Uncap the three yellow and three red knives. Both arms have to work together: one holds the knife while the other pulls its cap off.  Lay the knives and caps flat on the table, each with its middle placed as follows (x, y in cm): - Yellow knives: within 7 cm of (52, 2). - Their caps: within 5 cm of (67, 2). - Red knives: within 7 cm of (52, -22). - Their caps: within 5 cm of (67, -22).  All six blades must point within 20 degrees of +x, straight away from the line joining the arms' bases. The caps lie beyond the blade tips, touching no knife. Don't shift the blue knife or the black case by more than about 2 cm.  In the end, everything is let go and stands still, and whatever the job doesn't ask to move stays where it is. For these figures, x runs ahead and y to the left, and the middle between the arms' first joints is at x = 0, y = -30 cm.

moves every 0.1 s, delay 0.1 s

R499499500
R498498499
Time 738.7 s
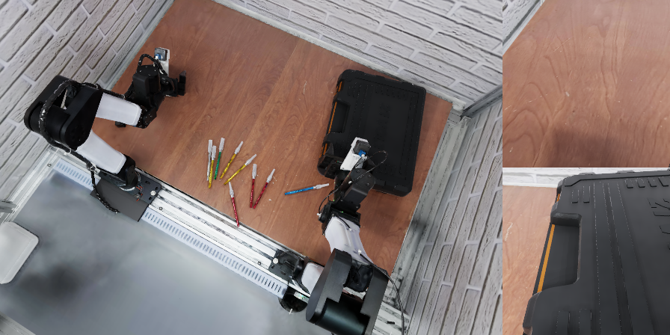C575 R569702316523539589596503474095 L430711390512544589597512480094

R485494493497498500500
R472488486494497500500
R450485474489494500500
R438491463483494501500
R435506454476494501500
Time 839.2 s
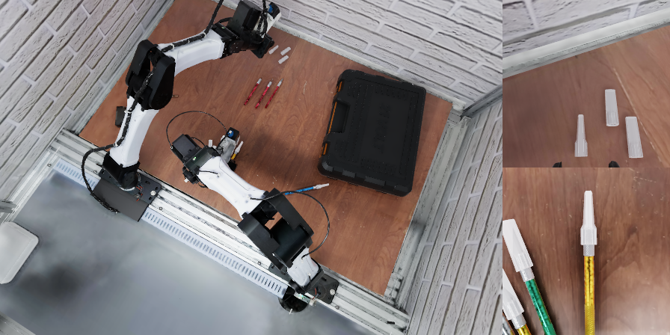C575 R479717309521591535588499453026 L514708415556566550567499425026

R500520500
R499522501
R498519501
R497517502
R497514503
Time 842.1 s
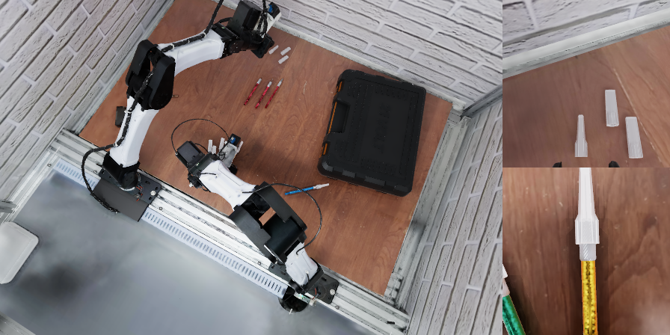C575 R479728309521591537587500451013 L514708415556566550567499425026

R501500498
R501500498
R501500498
R502500498
R501500498
R501500498
R501500498499500499495
R501500498499500500495
R501500498
R501500498
R501500498
R501500498
R501500498
R501500498
hold
R501500498
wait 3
R501499498499500500493 L498499498499499499524
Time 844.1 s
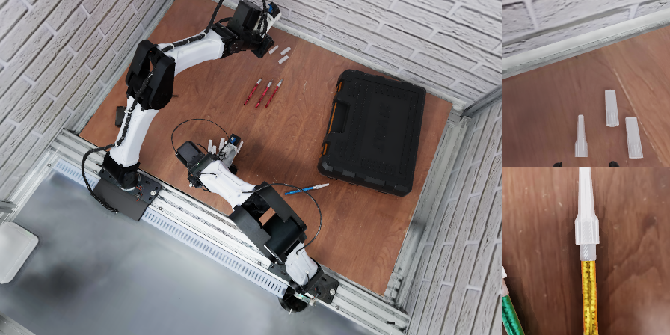C575 R479728309521591537587500451008 L514708415556566550567499425026

R501497498499500500493 L495498496497499497524
R501483499499500500494 L485493485491496493514
R501469499499500500494 L478485476486494488500
R500455505500500502494 L469476469481492482500
R495442516504499505494 L466469468478491478500
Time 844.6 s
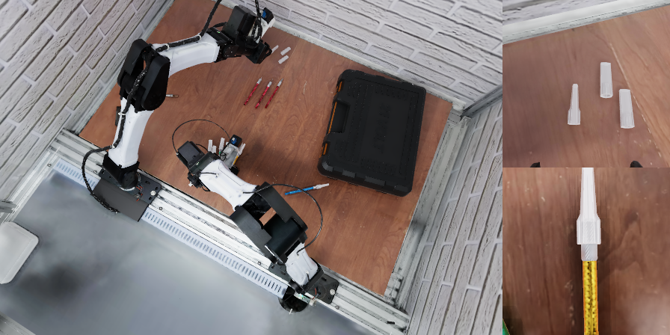C575 R481727307523592532587495451007 L508709409556569546570490429050

R494441539509497511494 L465470466476490476500
R496448556512495515494 L467474463474490475500
R499459571513494519494 L468478460473491475500
R496464581515492522494 L469480458472492475500
R489463588517490525494 L469479459472492475500
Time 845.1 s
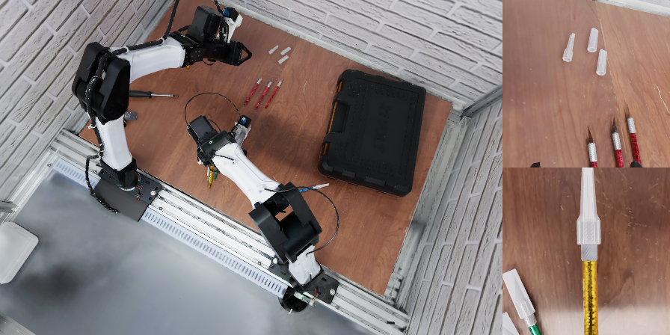C575 R486714320513593534586506450006 L491700395567565536572454448050

R484463592519488525494 L469478459472492476500
R482468591518488525494 L478482465475493478500
R483471588518488524494 L486487470477495481500
R484470579517489522494 L505498482484498486500
R485468571517489520494 L517508491488500490500
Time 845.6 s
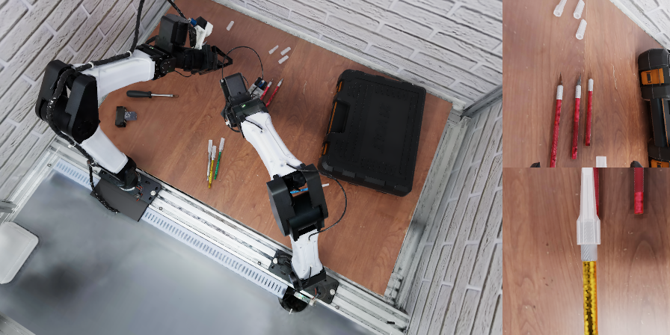C575 R488709349485589544583535456006 L479693382578556528562426474050

R484469554516491515494 L527515499493501494500
R484472542514492511494 L532522502495501497500
R485476528512494507494 L534525503496502498500
R486477523511495505494 L532520508
R488479518511497504494 L527512512
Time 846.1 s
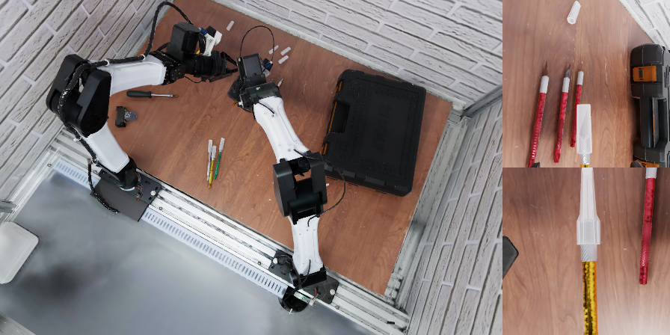C575 R488706363471583548579549463006 L487700380581554523558421481050

R489479518511498503494 L523509512
R490480519511498502494 L516507509
R491480519511498502494 L511506506
R491480519511498502494 L507506504
R491480519511499502494 L507506503
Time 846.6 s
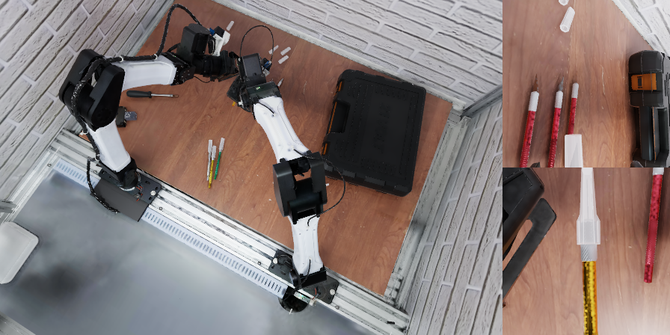C575 R488706363470582548579550464006 L492701383582552524557420480050

R491480519511499502494 L507506503
R491480519511499502494 L506507502
R491480518510499502494 L506507502
R491480519511499502494 L506506502
R492481517510499502494 L506507502
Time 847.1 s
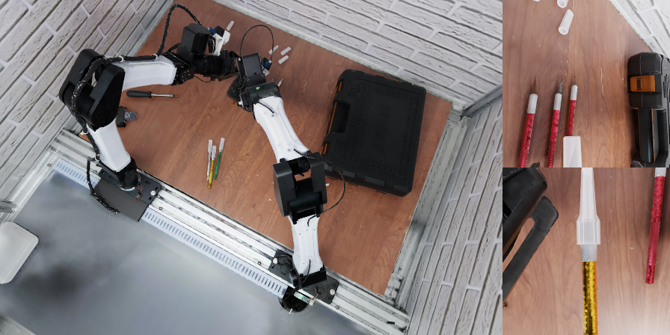C575 R488705363470582549579550464006 L492701383582552525556420480050

R492484515509499502494 L506507502
R492485514508499502494 L506507502
R492485514508499502494 L506507502
R492485514508499502494 L506507502
R493485514508499502494 L505506501
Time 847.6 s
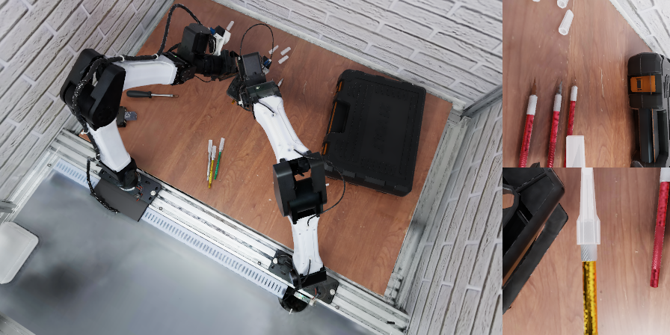C575 R487705364469581550578551465006 L493702383582552524557420480050

R493485514508499502494 L502503500
R493486512507499501494
R494489510506499501494
R495490509506499501494
R495491508505499501494
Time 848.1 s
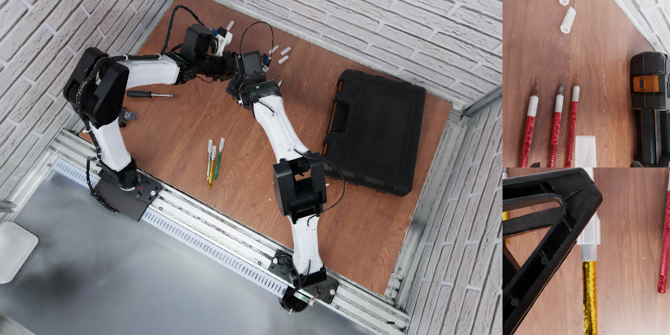C575 R487703365469580552578553466006 L494703384582552524557420480050

R495491508505499501494
R495492507505499501494
R495492507505499501494
R495492507505499500494
R495492507505499500494
R495492507505499500494
R495492507505499501494
R495492506504499501494
R498496504502499500494 L502501501
R502501501499500500494 L504502502
R502501501 L504502502499500501460
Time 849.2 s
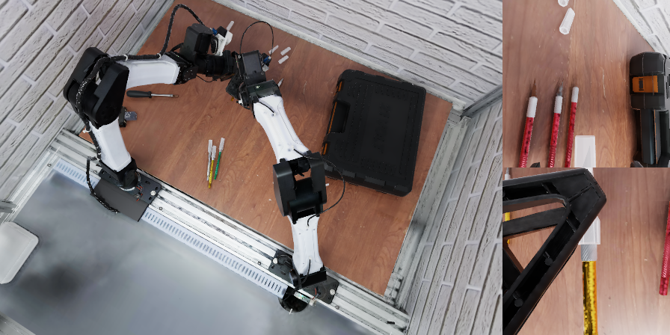C575 R487703366469580552578553466006 L494703384582552524557420480050

R502499502 L503503501499500501460
R499496503 L501503499499500501468
R498495504 L502501498499500500489
R497495504 L502500498
R498495505 L502500498
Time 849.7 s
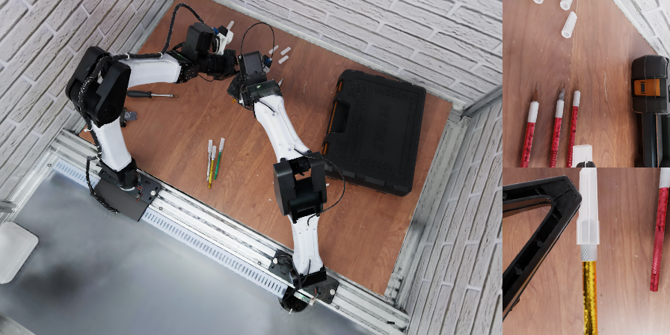C575 R488704365470581550578551465006 L495703385581553524557420481000

R498495505 L501500498
R498494505 L501501498
R498494505 L503501503
R498494505 L505501508
R498494505 L509503521
R499494505 L511505531
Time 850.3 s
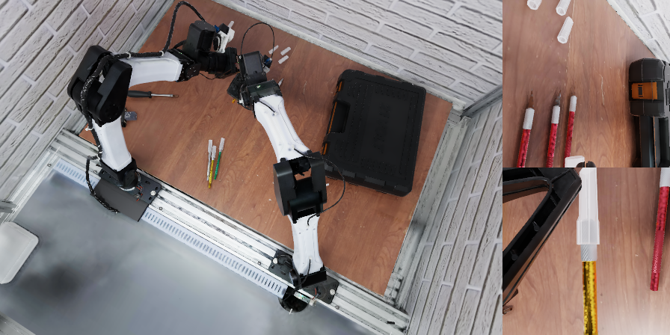C575 R488704365469581550578551465006 L496702387582552525557420480000

R499495505 L513507538
R499496504 L512508541
R498496504 L509508541
R498496504 L508509539498502502500
R499497504 L502511528498502503500
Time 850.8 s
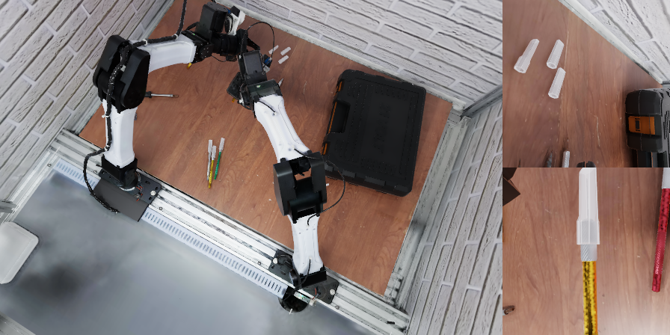C575 R488704365469581550578552465006 L505702404582551526556420480000

R499497503 L497512519498502504500
R499498503 L481515516502501511500
R499498503 L469515521507501516500
R499498503 L455517530513500523500
R499498503 L445520537517500529500
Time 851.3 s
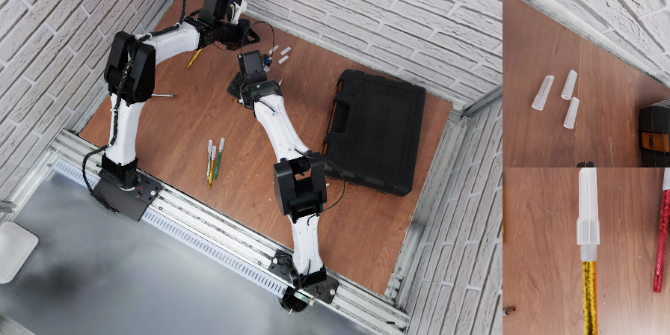C575 R488704365469581550578552465006 L503703414579555527561425475000

R499498503 L439525540518500533500
R499498503 L437528539519500535500
R499498503 L437529538518500536500
R499498503 L437528537519500536500
R499498503 L439526538519500535500
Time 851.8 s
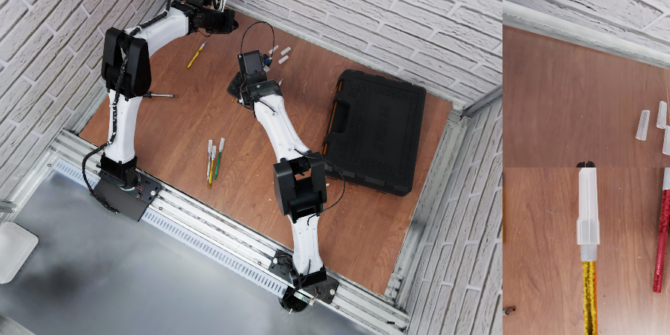C575 R488704365469581551578552465006 L484707430557569544582458461000

R499497503 L440526538518500534500
R500498502 L452529533514500528500
R500498501 L464532528511500521500
L479533520507500514500
L489532515505500508500
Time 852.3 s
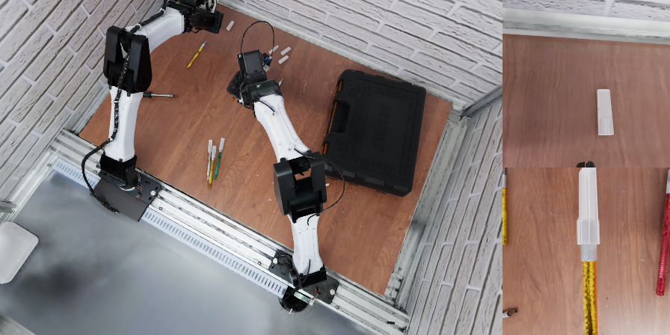C575 R487703366469580551578552466006 L468717442534575557590492456000

L493527513504500505500
L495522512504500503500
L496515511503499502500
L496510509503499501500
L495504508503499501500
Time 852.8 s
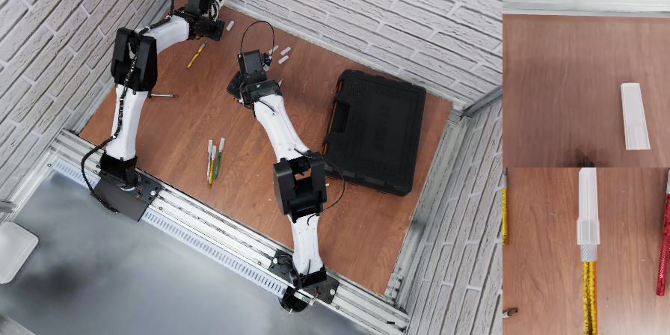C575 R487703366469580551578552466006 L468727444532575558589497455000

L494503506
L494504504501499502526
L493505503501499502526
L493505503501499502519
L494506503
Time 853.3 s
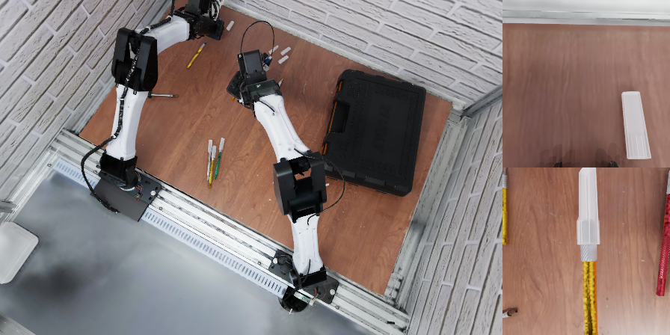C575 R487703366469580551578552466006 L468726445532574559589498455025

L493506503
L493506502
L493506502
L493506502
L491495498
L490484494
L488463479498499499500
L487439465496499496500
L493426447492499488500
